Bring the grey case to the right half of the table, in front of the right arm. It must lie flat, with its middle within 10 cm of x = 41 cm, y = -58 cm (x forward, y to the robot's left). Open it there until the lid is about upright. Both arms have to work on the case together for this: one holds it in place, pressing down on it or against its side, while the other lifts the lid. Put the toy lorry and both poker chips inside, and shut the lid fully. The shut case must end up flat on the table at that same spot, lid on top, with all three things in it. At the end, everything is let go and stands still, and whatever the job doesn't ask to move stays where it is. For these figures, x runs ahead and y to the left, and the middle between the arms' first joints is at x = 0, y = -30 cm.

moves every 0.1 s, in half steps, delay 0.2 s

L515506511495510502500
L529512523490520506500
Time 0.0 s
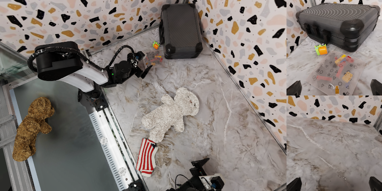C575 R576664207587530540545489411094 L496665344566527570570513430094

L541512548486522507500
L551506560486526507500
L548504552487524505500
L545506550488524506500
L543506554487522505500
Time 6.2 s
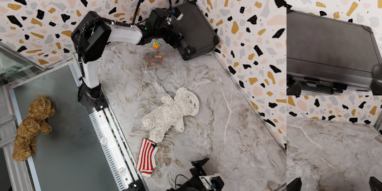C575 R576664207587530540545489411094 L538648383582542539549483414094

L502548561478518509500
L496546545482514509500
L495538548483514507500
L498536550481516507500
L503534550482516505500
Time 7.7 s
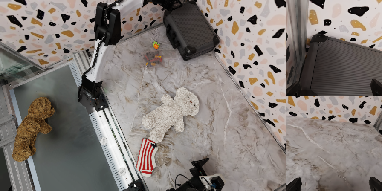C575 R576664207587530540545489411094 L540645423588542522538466414094

L521608497488508507500
L523604484488508507500
L527574462488514507500
L535550441487522509500
L538542425487532505500
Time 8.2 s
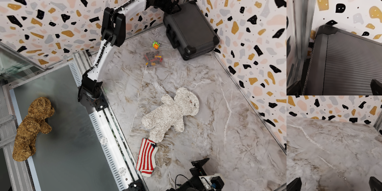C575 R576664207587530540545489411094 L542657425587545520538464415094

L542540407484542501500
L549546397483536507500
L555550389481530516500
L561548381482524520500
L561542376482522523500
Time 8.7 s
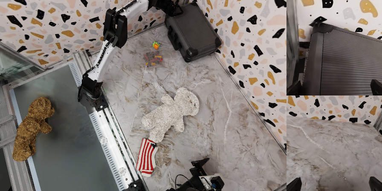C575 R576664207587530540545489411094 L546657419587547513532465412094

L552536378481526517500
L543526383480528510500
L532518391479530508500
L525512397478530505500
R504508520494494508500 L524506398480530504500
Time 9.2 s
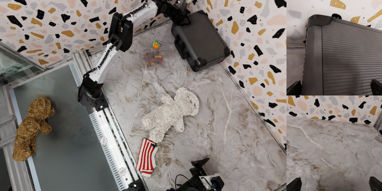C575 R576664207587530540545489411094 L556661404585553503527463411094

R507514537490490517500 L530502395484532501500
R517502561489484519500 L536498393487528500500
R520486578490480517500 L539496390489522499500
R517486570490482515500 L535496399489518499500
R516486570490480515500 L531492404489518499500
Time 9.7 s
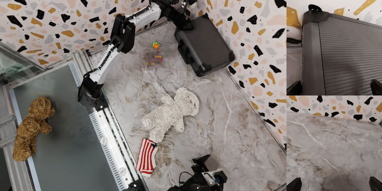C575 R579664214583536543550488414094 L560662395584554496521462410094

R515488571490480515500 L528490414490516497500
R517486577490478515500 L521492419492516498500
R518488582490478515500 L517490417491518500500
R517490581490476515500 L519492414491522500500
R514492578491478514500 L520492412491524500500
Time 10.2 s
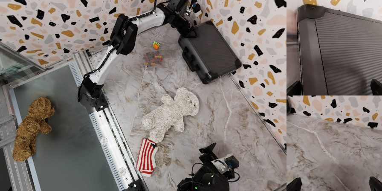C575 R585657228576542550559489420094 L564662385583555492517461410094

R512496581489478513500 L520492408491526500500
R512498586489476513500 L520492403491526500500
R510500580491478514500 L516494406491526500500
R510502580491476514500 L514494402491528500500
R509506584490476515500 L514494400491530500500
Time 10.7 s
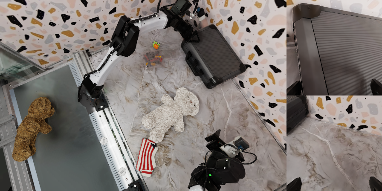C575 R591653244567548557569489429094 L568662377583555487512461409094

R507508579491478514500 L512494406491528500500
R503512581491476514500 L508496413491530500500
R501516582490476515500 L504496418490530502500
R501514572491478514500 L500496427492528503500
R498514568492480512500 L491496467496520503500
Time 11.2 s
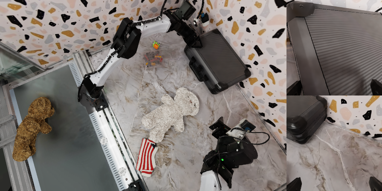C575 R595653260557554563577491437094 L571662369581555481505461408094

R498516565491480514500 L483498503502512501500
R498514564492480512500 L481500522503506499500
R499516571492478512500 L463506507509516495500
R497520576491478514500 L445508494514526493500
R498524583491476514500 L426514478520536494500
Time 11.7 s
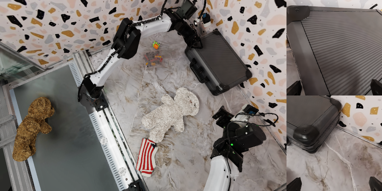C575 R598653272548558566583493445094 L570661369581555480501465406094

R493532583490476515500 L422502469526540492500
R490542577490478515500 L435514473531540499500
R488548572490478515500 L451526481535540506500
R484542548491484514500 L468522484526532506500
R482542542492484512500 L477518489521526508500
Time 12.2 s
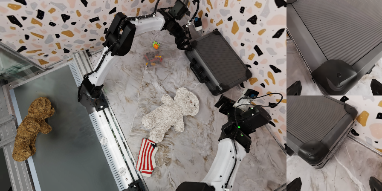C575 R602657290537562569590496456094 L558664367577558474482482403094

R482538538493486510500 L483518494519522507500
R488532543497488505500 L487520496516518508500
R485534537497488505500 L487530496514516509500
R483534532497488507500 L486540493509514513500
R484526528497490505500 L486542493507514512500
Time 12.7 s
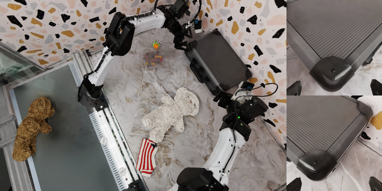C575 R602663297532565569592497460094 L557662368575561476472497404094

R486520524497490505500 L487544494506512512500
R487518523498492504500 L486552491503512512500
R488518525500492504500 L487556489502512514500
R491520524500492504500 L489554490502512514500
R491520523501494503500 L490550489500510513500
